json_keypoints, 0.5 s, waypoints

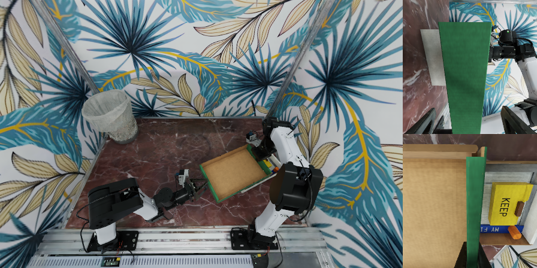R 330 -367 134, 0 0 -100, 42 -91 0, 9. L 202 -90 126, 44 -90 2, -1 2 100, 78. Camera -38 -64 798, 62 -1 -78, -1 -100 1
{"right": {"points": [330.1, -366.5, 253.9, 324.2, -353.8, 133.9, 336.3, -379.9, 134.0]}, "left": {"points": [149.0, 17.4, 123.1, 201.1, -89.4, 174.9, 202.0, -91.5, 77.0]}}

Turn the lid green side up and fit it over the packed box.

{"right": {"points": [329.9, -366.7, 253.8, 326.0, -358.0, 133.8, 334.3, -376.2, 133.9]}, "left": {"points": [152.3, 10.4, 121.0, 204.0, -98.0, 169.6, 204.1, -97.7, 71.7]}}
